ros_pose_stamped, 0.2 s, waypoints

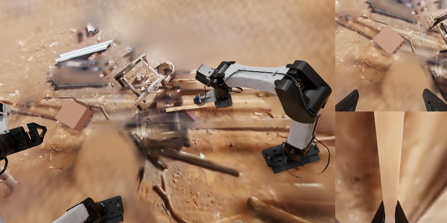R 278 -230 22, -4 -12 -99, 98 -21 -1, 15. L 281 439 310, 49 -2 -87, -3 -100 0, 94. Camera 3 -18 855, 35 3 -94, -28 -95 -14
right_pose: {position: {x: 0.2775, y: -0.2302, z: 0.0218}, orientation: {x: 0.776, y: 0.627, z: -0.053, w: 0.034}}
right_gripper: {position: 0.0151}
left_pose: {position: {x: 0.2812, y: 0.4393, z: 0.3095}, orientation: {x: 0.967, y: -0.012, z: 0.255, w: 0.005}}
left_gripper: {position: 0.0942}

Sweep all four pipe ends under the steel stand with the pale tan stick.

right_pose: {position: {x: 0.2796, y: -0.2303, z: 0.0209}, orientation: {x: 0.776, y: 0.627, z: -0.056, w: 0.038}}
right_gripper: {position: 0.0004}
left_pose: {position: {x: 0.2812, y: 0.4392, z: 0.3095}, orientation: {x: 0.967, y: -0.012, z: 0.255, w: 0.005}}
left_gripper: {position: 0.0945}
